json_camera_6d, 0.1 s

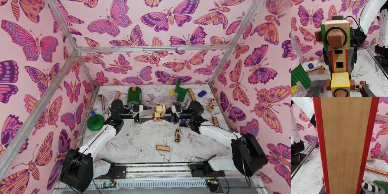R 93 104 704, -100 2 -2, -2 -89 46, 31. L 28 93 676, 100 -2 0, 2 92 -40, 56. Camera 888, -1 -62 -78
{"right": {"position": [0.093, 0.104, 0.704], "rotation": [0.011, -0.460, -0.888, -0.023, -0.888, 0.460], "gripper": 0.031}, "left": {"position": [0.028, 0.093, 0.676], "rotation": [-0.006, -0.402, -0.916, 0.016, 0.916, -0.402], "gripper": 0.056}}

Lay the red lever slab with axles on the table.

{"right": {"position": [0.093, 0.104, 0.704], "rotation": [0.011, -0.460, -0.888, -0.023, -0.888, 0.460], "gripper": 0.000}, "left": {"position": [0.036, 0.085, 0.663], "rotation": [-0.012, -0.454, -0.891, 0.026, 0.890, -0.455], "gripper": 0.056}}
